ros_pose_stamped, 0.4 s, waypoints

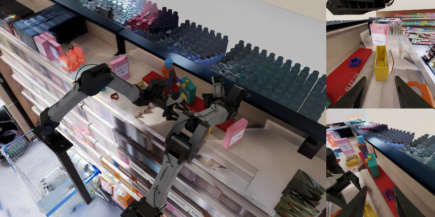R 563 -172 189, 50 77 -39, 82 -57 -6, 57. L 472 -105 78, 22 -94 -25, -97 -22 -1, 62. Camera -190 -532 1023, 50 42 -75, 64 -77 0
right_pose: {position: {x: 0.5630, y: -0.1721, z: 0.1894}, orientation: {x: -0.747, y: -0.373, z: -0.475, w: 0.279}}
right_gripper: {position: 0.0565}
left_pose: {position: {x: 0.4715, y: -0.1054, z: 0.0780}, orientation: {x: 0.617, y: -0.496, z: 0.480, w: 0.377}}
left_gripper: {position: 0.0616}

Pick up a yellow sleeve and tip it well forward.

right_pose: {position: {x: 0.5632, y: -0.1722, z: 0.1895}, orientation: {x: -0.747, y: -0.373, z: -0.475, w: 0.278}}
right_gripper: {position: 0.0567}
left_pose: {position: {x: 0.4729, y: -0.1110, z: 0.0749}, orientation: {x: 0.617, y: -0.496, z: 0.476, w: 0.383}}
